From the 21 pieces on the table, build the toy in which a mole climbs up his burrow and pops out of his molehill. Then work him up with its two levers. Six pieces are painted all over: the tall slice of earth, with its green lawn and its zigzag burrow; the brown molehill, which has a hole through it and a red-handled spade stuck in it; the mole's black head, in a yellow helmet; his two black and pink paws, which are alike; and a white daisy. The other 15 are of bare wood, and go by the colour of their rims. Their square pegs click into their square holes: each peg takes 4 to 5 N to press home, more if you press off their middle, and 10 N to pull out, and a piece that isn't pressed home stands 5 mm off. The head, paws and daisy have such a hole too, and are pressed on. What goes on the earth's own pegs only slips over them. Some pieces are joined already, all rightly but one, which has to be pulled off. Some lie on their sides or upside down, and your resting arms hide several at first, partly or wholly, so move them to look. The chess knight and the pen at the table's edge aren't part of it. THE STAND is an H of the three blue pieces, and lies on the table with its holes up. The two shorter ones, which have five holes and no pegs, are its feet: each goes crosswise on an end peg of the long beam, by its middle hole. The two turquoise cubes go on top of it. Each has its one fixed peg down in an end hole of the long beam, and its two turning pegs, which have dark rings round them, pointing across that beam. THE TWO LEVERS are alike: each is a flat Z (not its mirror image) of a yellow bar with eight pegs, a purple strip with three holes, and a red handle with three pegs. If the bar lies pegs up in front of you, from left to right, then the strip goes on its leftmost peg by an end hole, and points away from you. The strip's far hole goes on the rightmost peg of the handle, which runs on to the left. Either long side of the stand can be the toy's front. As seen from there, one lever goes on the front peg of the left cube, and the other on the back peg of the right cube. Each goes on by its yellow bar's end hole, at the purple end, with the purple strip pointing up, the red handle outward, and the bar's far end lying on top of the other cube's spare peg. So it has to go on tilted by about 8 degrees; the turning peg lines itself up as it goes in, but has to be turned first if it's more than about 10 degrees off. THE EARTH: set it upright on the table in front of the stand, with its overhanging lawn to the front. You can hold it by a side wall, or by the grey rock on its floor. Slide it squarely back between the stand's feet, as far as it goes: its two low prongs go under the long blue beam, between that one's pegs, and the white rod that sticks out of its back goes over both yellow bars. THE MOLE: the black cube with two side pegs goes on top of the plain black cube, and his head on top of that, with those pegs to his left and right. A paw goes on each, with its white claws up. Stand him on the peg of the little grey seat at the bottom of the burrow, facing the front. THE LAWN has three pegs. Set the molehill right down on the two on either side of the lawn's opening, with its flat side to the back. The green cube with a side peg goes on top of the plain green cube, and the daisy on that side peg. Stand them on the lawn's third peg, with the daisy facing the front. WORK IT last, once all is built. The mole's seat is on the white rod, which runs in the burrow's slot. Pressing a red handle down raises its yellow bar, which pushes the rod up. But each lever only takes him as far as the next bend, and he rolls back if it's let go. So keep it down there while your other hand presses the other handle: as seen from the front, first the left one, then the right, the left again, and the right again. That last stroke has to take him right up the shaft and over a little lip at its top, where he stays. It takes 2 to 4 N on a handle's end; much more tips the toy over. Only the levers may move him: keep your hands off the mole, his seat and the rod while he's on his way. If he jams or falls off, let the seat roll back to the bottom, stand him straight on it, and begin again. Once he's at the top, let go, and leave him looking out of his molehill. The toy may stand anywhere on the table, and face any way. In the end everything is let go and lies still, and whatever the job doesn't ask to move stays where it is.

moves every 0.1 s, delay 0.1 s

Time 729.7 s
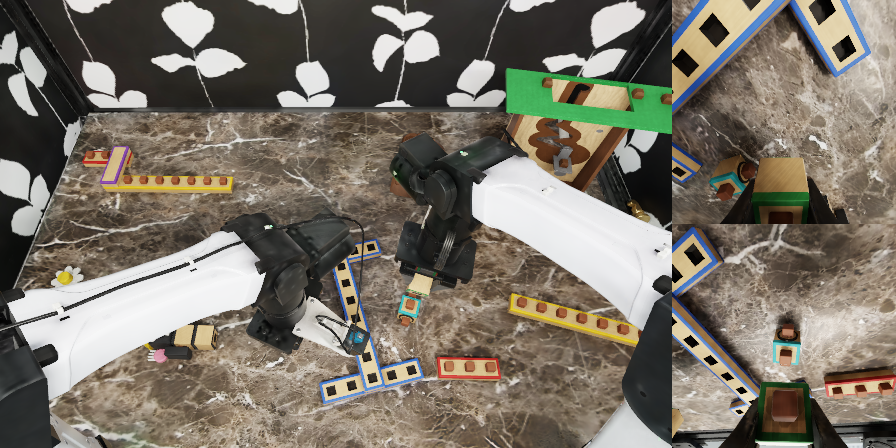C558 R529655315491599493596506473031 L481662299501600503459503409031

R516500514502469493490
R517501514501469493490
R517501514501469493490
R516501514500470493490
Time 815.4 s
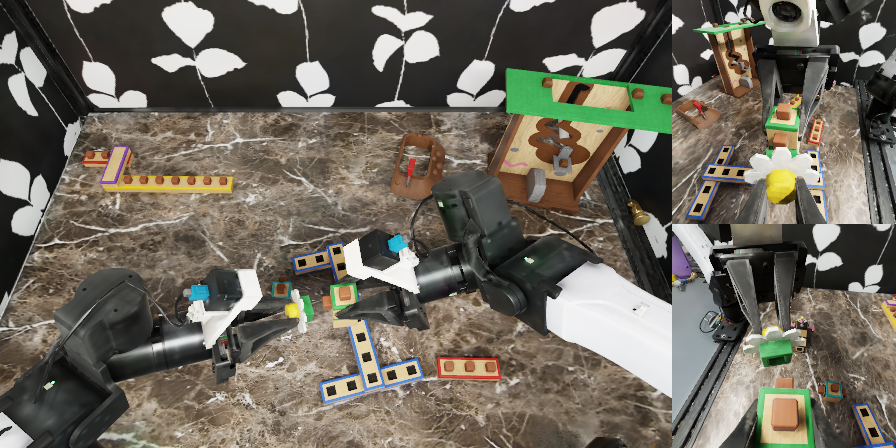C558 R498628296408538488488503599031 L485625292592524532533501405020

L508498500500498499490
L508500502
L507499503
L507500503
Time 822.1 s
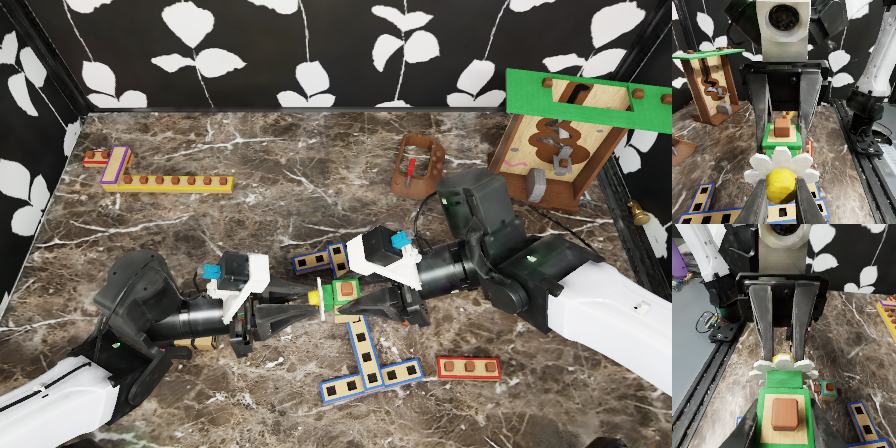C558 R498628297408537489489502599031 L492627297599505513513500401020

R493495491501496502490 L506502495
R491493489502494503490 L506503497499502498490
R488490486503492504490 L507503497500505496490
R488490487503492504490 L507501495500501500490
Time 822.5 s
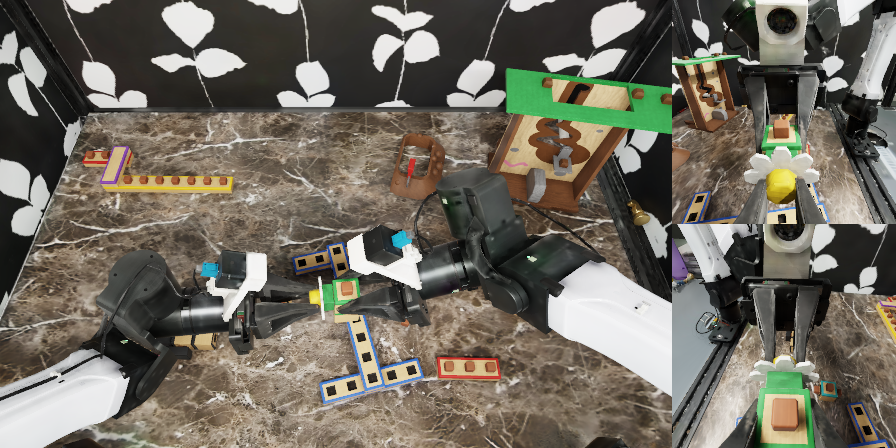C558 R498628298408537490490502599031 L492627297599502510510499401020

R487489485503492505490 L506497491500497505490
R486488484503491506490 L505497492500498504490
R487490486503492505490 L505501495500500501490
R492498493502496501490 L504506500
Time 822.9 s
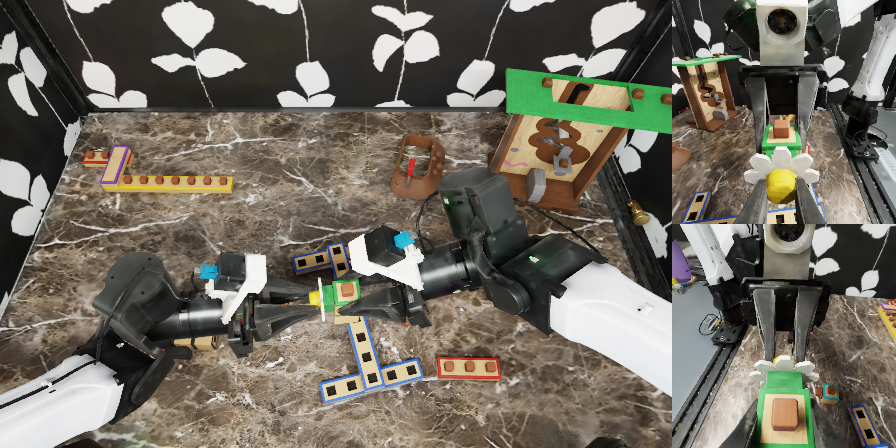C558 R498626297407536488488502599031 L492626296599503512512500401020

R494501496501498500490 L502506500500501500490
R496503496500498499490 L499506500499500501490
R497503497499499499490 L498507500
R499505498499500498490 L497508500498498502490
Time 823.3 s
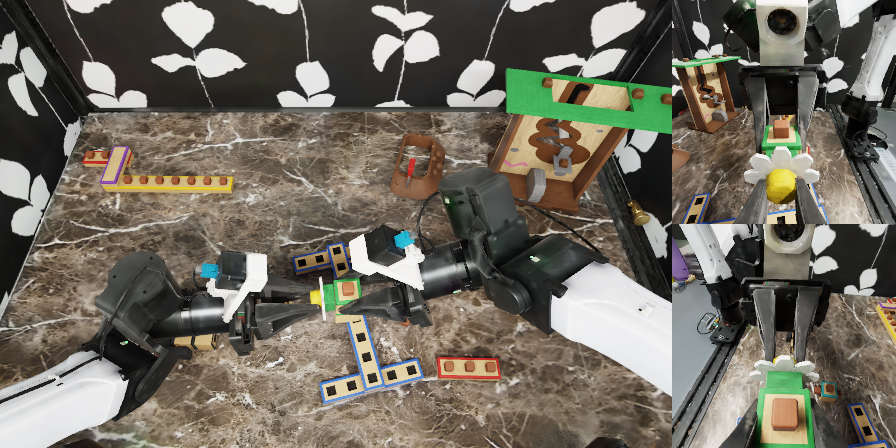C558 R499627297407536489489502599031 L492626296599502511511500401020

R499505498 L497508500498498502490
R500507499498501497490 L496509500498498502490
R502509501498502496490 L495510501497498502490
R501508500498501497490 L496509500498498502490
R499506499498501497490 L498509499498499502490
R499507499498501497490 L498509499498499502490
R500507499498501497490 L498509499498499502490
R500507499498501497490 L497509499498499502490
R500506499498501497490 L497509499498499502490
R500507499498501497490 L498508499498499502490
R500506499498501497490 L498509499498499502490
R500506499498501497490 L498509499498499502490
R500507499498501497490 L498509499498499502490
R500507499498501497490 L498509499498499502490
R500507499498501497490 L498509499498499502490
R500507499498501497490 L498508499498499502490
R500507499498501497490 L498508499497499502490
R500506500499501497490 L498508500497499502490
R501506500499501497490 L499508500497499502490
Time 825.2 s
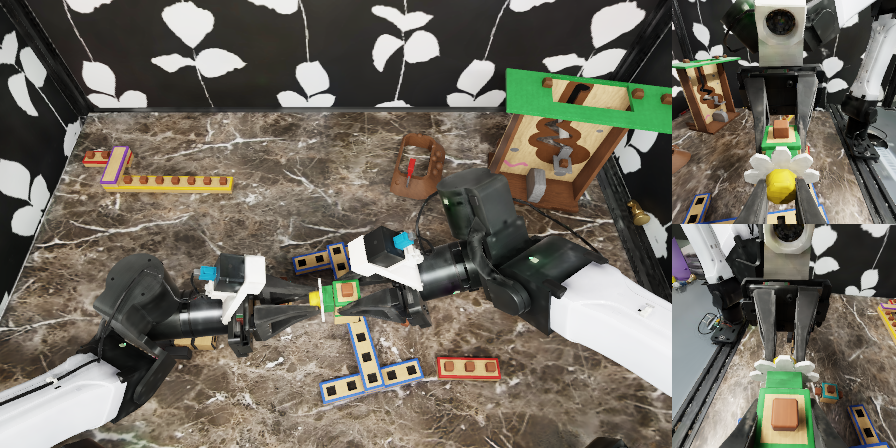C558 R498627297407536489488502599031 L492626296599502511511501401020

R501506501499501498490 L499508501497499502490
R501506501 L499508501497499502490
R501503501499501498536 L499508501497499502490
R500500501499501498536 L499508501497499502490
R501500501499501498530 L499508501497499502490
R504503508500505496500 L500503501
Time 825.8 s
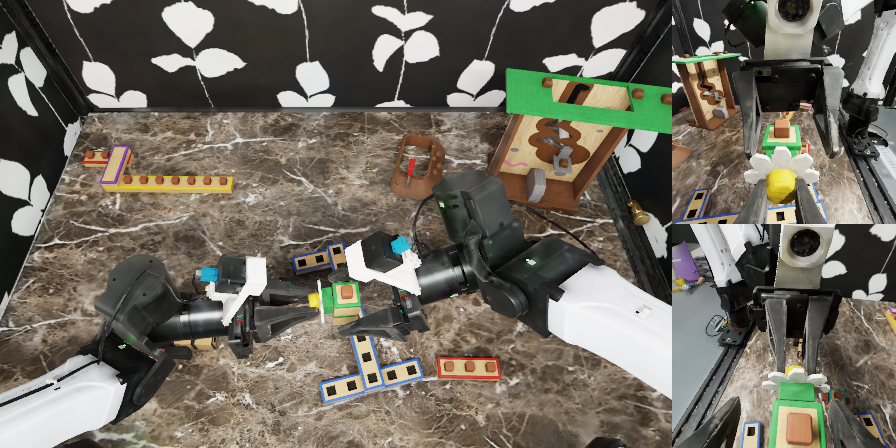C558 R497626294407534484484503599064 L492628296599503512512499401020

R512502513500507495500
R519500514500507495500 L500498500
R530496515500507495500 L500497500
R538493516501507495500 L500496500
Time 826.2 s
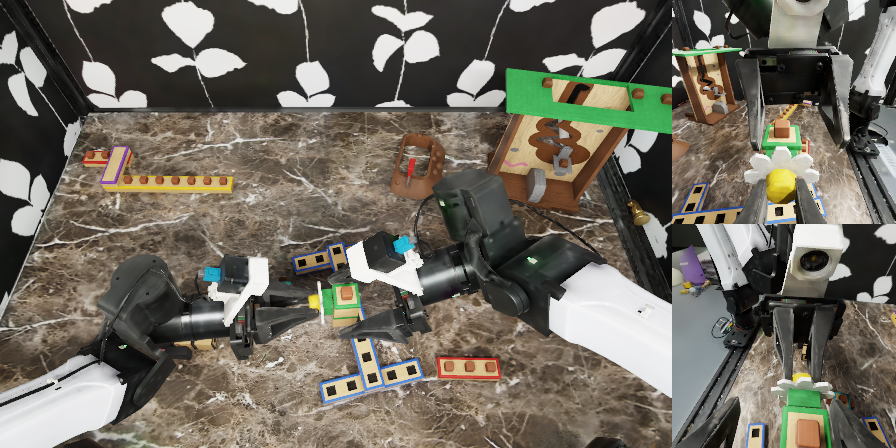C558 R498625294407533483483504598065 L492629296599505512513497401020

R535495512501506494500 L500496500
R528499507500504494500 L500496500
R519505503499504493500 L499497499500499500490
R514508504499504493500 L497498499498498502490
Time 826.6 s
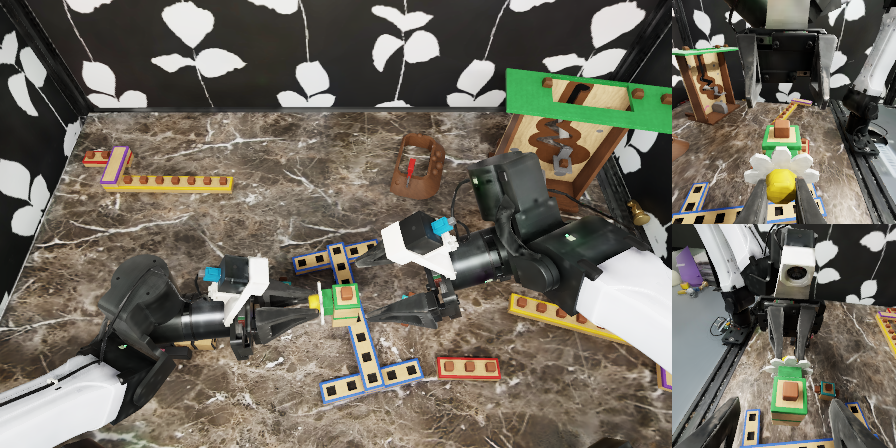C558 R506620296407533485485502599065 L492629296599505513513497401020

R512509506499505493500 L494500497496496504490
R511507508500506494500 L492501496494495506490
R510507509500506494500 L490505496491492509490
R510507509500506494500 L489509496488490512490
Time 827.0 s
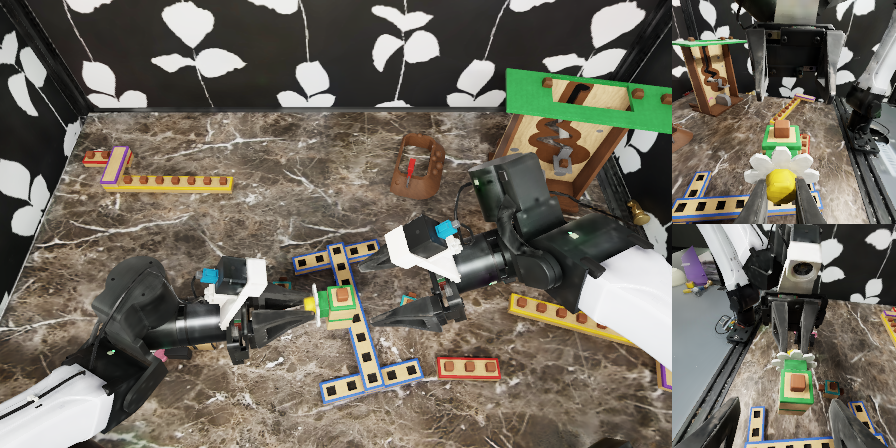C558 R506620295407533483483502599065 L490630295598510517517494402020

R510507509500506494500 L488511496485488515490
R510507509499506494500 L487511497484487516490
R510507509499506494500 L486511495483487517490
R510507509499506494500 L485513494483487517490
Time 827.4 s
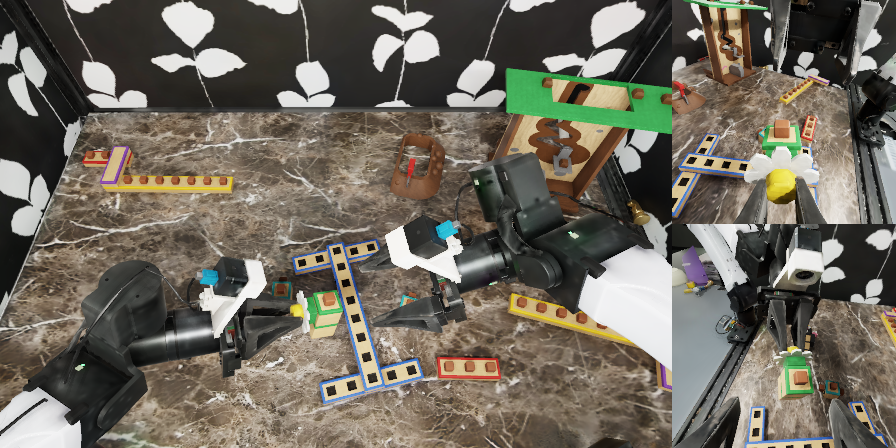C558 R507620295407533483483502598065 L485634294593527527532485406020

R509507510500507494500 L484513494482486517490
R509507510500507494500 L484511494483486517490
R509507510500507494500 L483509494483485517490
R509507510500507494500 L483507494483485516490
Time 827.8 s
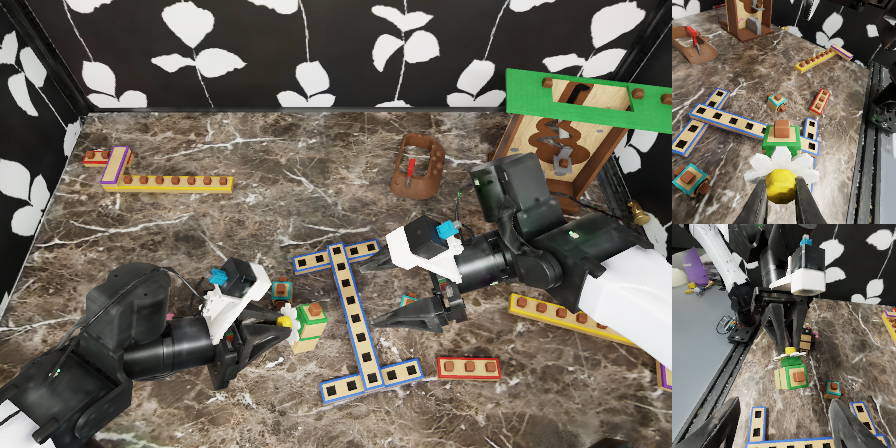C558 R507620295407533483483503598065 L481639292581548532547478415020

R509507510500507494500 L482507494483484516490
R509507510500507494500 L482506494483484515490
R509507510500507494500 L482506494483483515490
R509507510500507494500 L482506494483483515490
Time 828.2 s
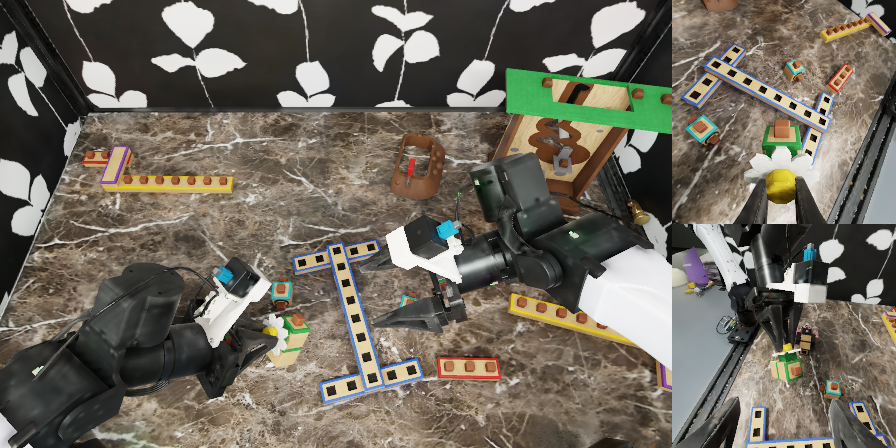C558 R507620295407533483483503598065 L475643290566567533562475426020

R508508509500506494500 L483507494484483515490
R506508507500505494500 L483506494484483515490
R504506504500503495500 L483505494485483515490
R503505504500502496500 L483504493485482515490
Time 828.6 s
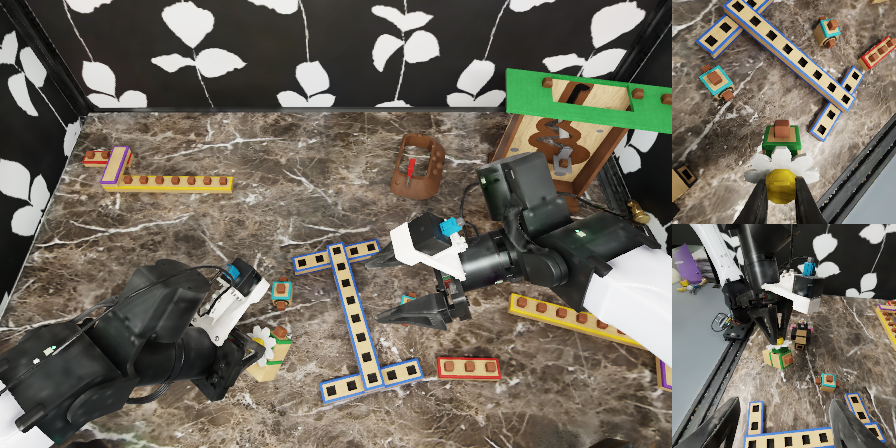C558 R508621297407535486486503599065 L470648288548584527576476440020

R502503504501502497500 L483503493485482514490
R502503504501502497500 L483504493485482515490
R502504504501502497500 L482504493485482515490
R502504504501502497500 L483504491485483515490
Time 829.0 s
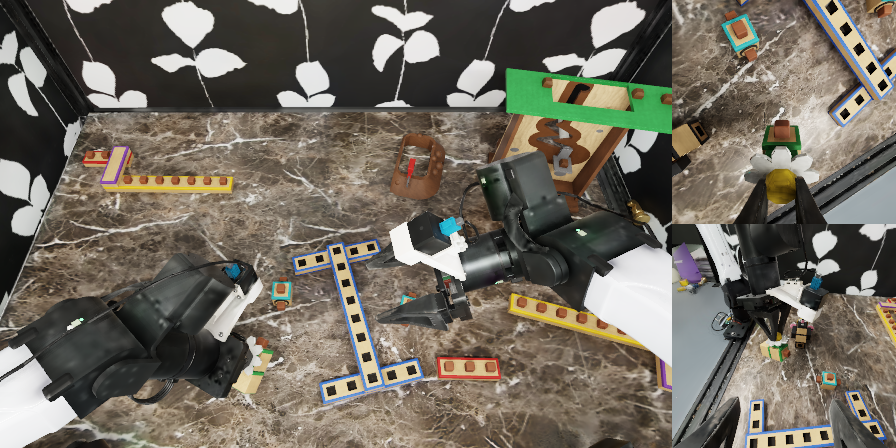C558 R508621297408536486487504599065 L465651286528594519588482456020

R502504504501502498500 L483504491486483515490
R502504504 L484504490486484515490
R502503503 L485505491487485514490
R501504503 L486506492488486512490
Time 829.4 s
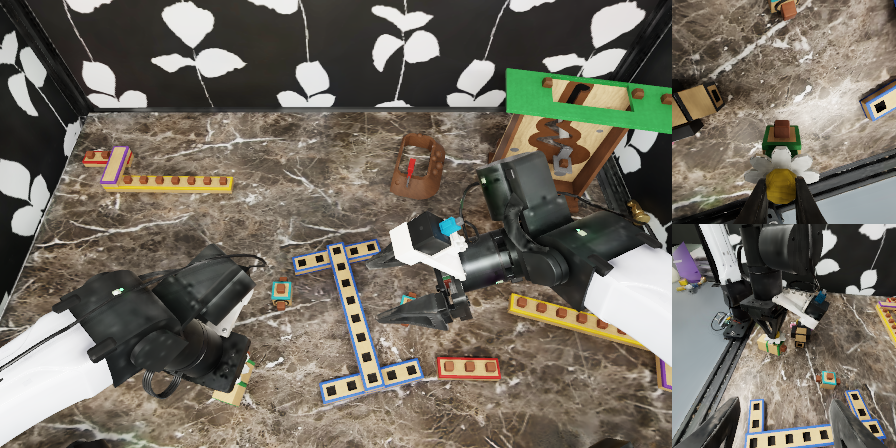C558 R508621297408536487487504599065 L461655284510599507595492470020

R501503503 L490502494493490508490
R501504503 L494503496496493504490
R501504503 L498503499499495502490
R501504503 L499505499499496501490
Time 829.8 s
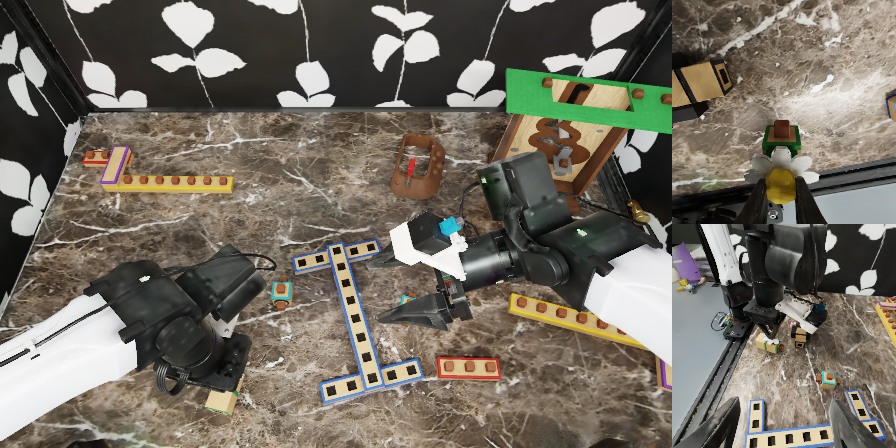C558 R509621297408536487487504599065 L458657282502600500597498477020

R502504503 L498508499499496501490
R501504503 L498510499499496501490
R501504503 L499507499499497501490
R501504503 L500506500500497501490
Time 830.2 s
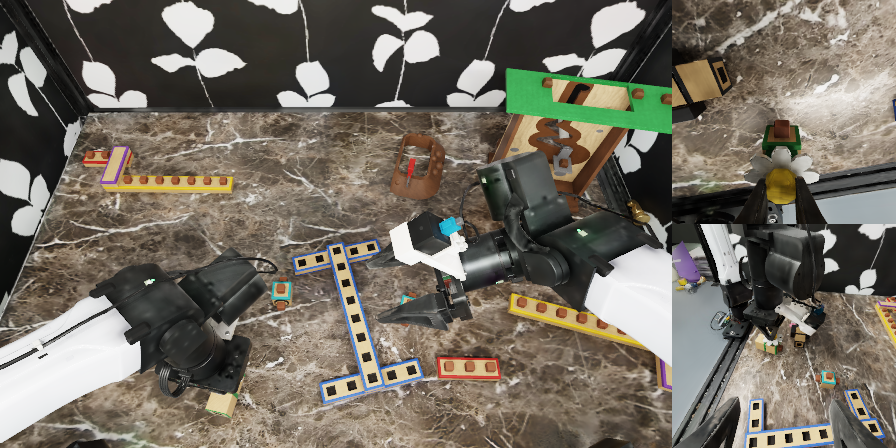C558 R509621297408536487487504599065 L458660282502600499598498478020

R501503503 L500506501500497501490
R501503503 L499506500500497501490
R501503503 L499504500500497501490
R501503503 L499501499500497500490
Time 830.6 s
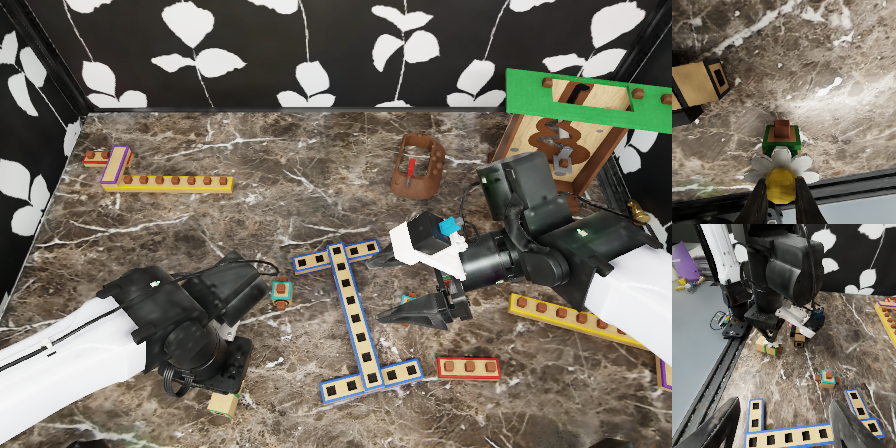C558 R509621297408536487487504599065 L458661282501600500598499478020

R501503503
R501503502
R501503502
R501502501
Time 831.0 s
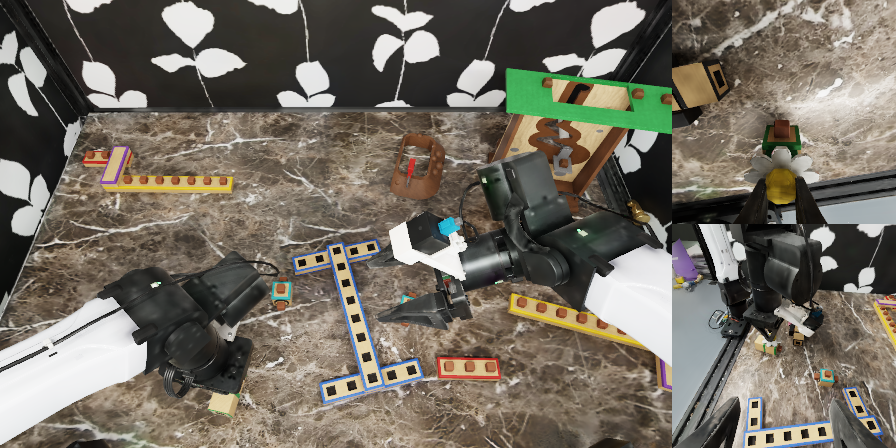C558 R509622297408537488488503599065 L458662282501600500598499479020

hold
hold
hold
hold
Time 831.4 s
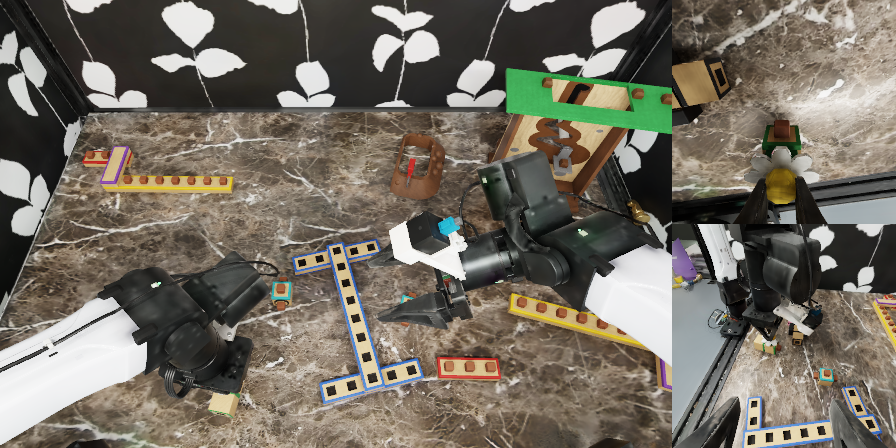C558 R509622297408537488489503599065 L458662282501600500598499481020

L500504499
L500508499
L500510500
L502510502501500500490
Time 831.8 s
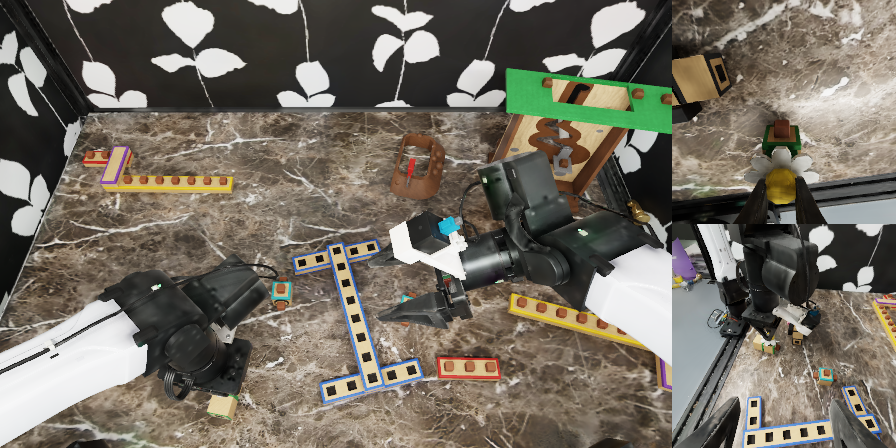C558 R509622297408538488489503599065 L457663281501600499598499481020

L503510503
L503510504502500500490
L503508504
L503507504
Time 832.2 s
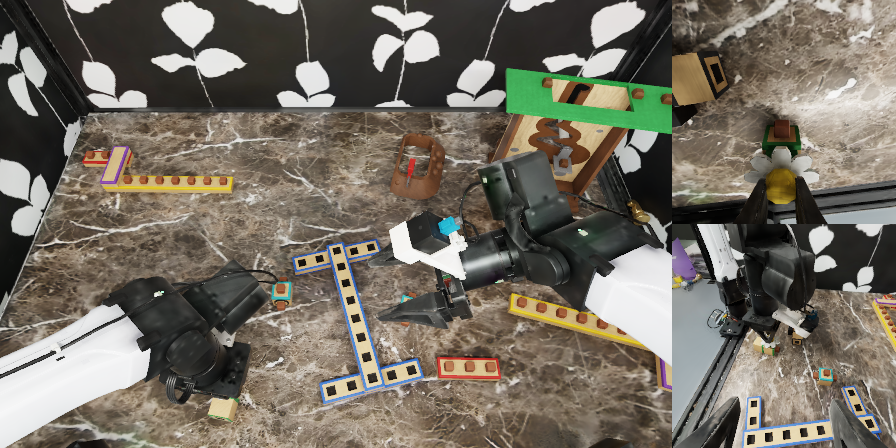C558 R509622298408538488489503599065 L457665281501600500598499482020

L503506504
L502505503
L502504502
L502503502
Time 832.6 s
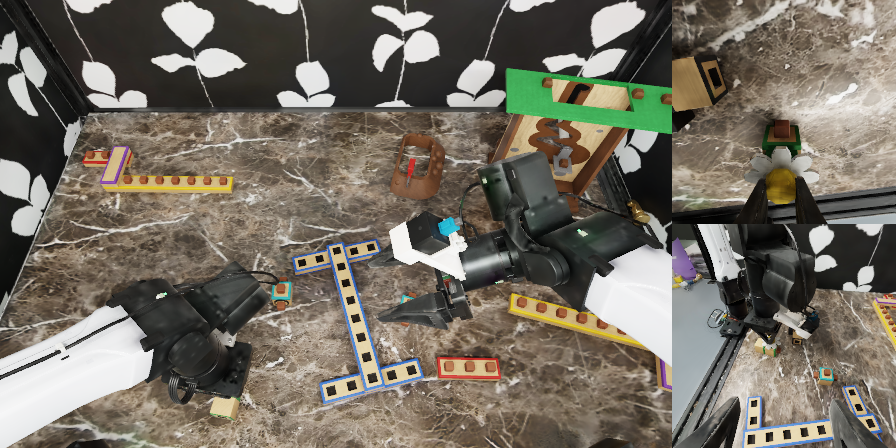C558 R509622297408538488489503599065 L457666282501600500598499483020

L501503502
L501503502
L501503501
L501503502
L501503502
L501503502
L501503501
L501503501
L501503501
L501503501
L500501501501501501526
L500500500501501501526
L500500500501501501522
hold
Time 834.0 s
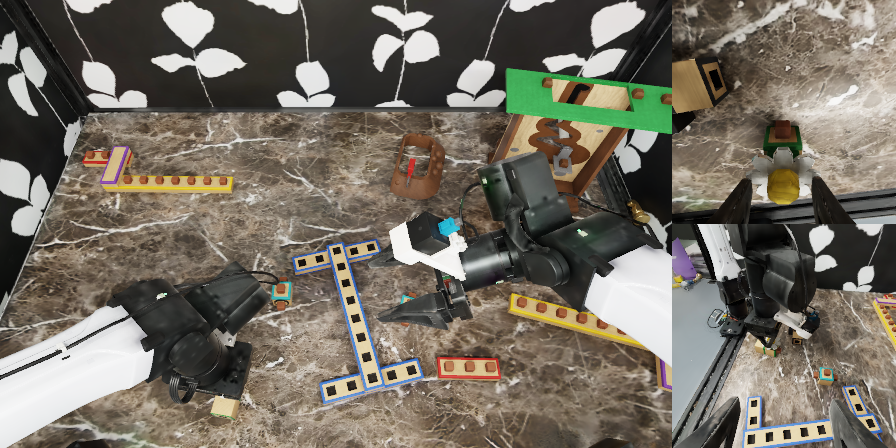C558 R509622297408538488489503599065 L457667282501600501598499483044

L500491500
L500482500
L502468503503500500500
L506456508506500499500
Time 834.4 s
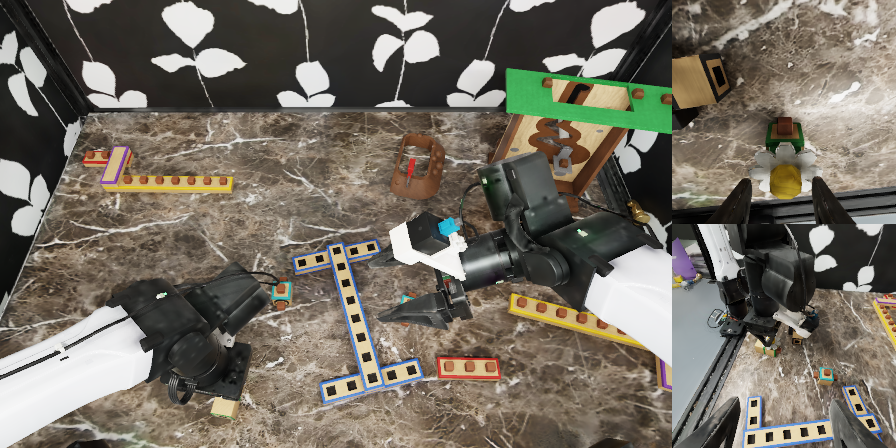C558 R509622297408538488489503599065 L457665282500600501598500482044

L511465518513498498500
L512480524518496499500
L514494528522494499500
L518497535526493498500
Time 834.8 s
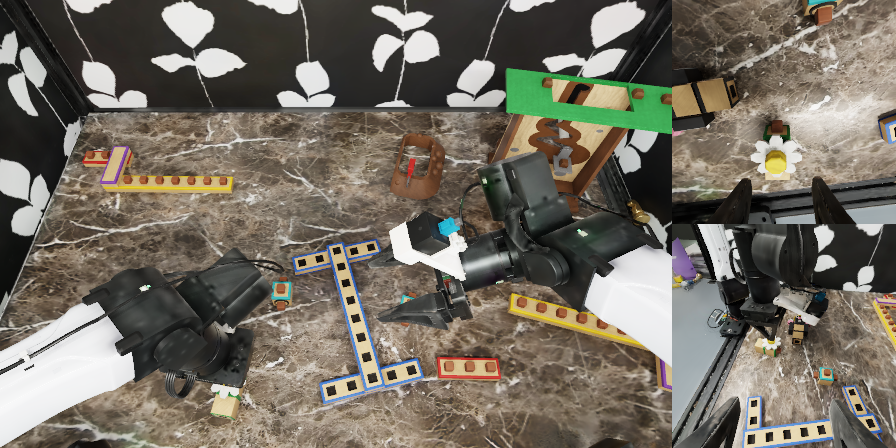C558 R509622297408538488489503599065 L460656286501599513599501483044

L520498540529493496500
L522497544530492495500
L523495545531492495500
L525494546532492495500
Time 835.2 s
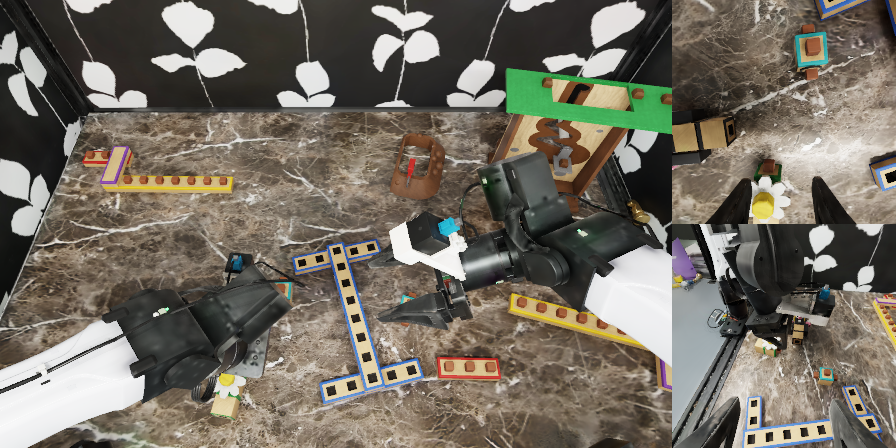C558 R509622297408538488489503599065 L465657294501593536599503488044

L519494535524494496500
L517494534522494495500
L516493532521494495500
L515494529520495496500
